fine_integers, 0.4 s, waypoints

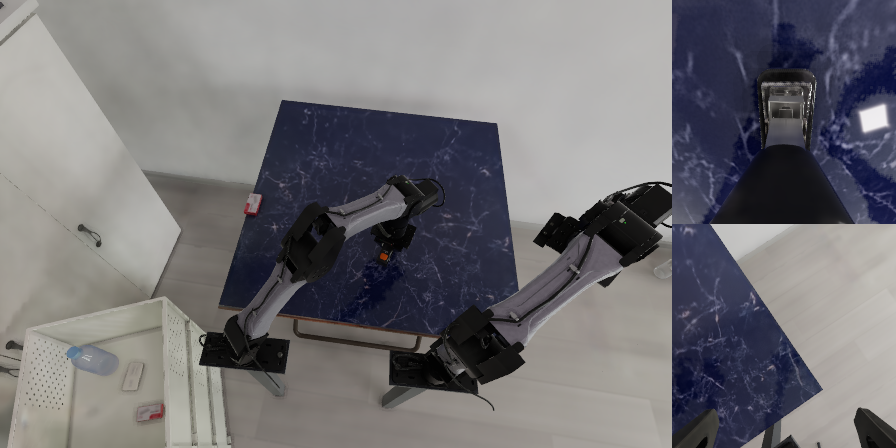R 194 -431 311, 38 -29 -88, -60 -80 0, 92. L 305 -110 60, 1 -1 -100, -34 -94 0, 29. Camera -174 11 947, 51 3 -86, 9 -100 2
19426,-43131,31054,27552,-9093,6938,9200,30451,-10968,6035,30876,-5410,241,2912

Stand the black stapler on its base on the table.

19427,-43106,31049,27541,-9113,6937,9200,30572,-10874,3949,31080,-5447,-108,1854
